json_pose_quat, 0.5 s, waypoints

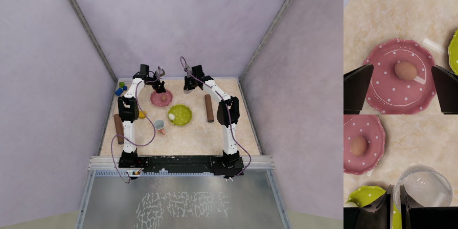R 521 -48 156, 54 50 -67, 48 -84 -24, 7. L 546 127 142, 33 -76 -55, -89 -44 8, 86. Camera -167 25 965, 49 3 -87, 1 -100 -3
{"right": {"position": [0.521, -0.048, 0.156], "rotation": [0.208, -0.895, -0.190, -0.347], "gripper": 0.007}, "left": {"position": [0.546, 0.127, 0.142], "rotation": [0.278, 0.759, -0.449, 0.381], "gripper": 0.086}}

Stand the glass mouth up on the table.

{"right": {"position": [0.537, -0.052, 0.082], "rotation": [0.104, -0.900, -0.329, -0.267], "gripper": 0.000}, "left": {"position": [0.536, 0.129, 0.092], "rotation": [0.276, 0.705, -0.572, 0.315]}}
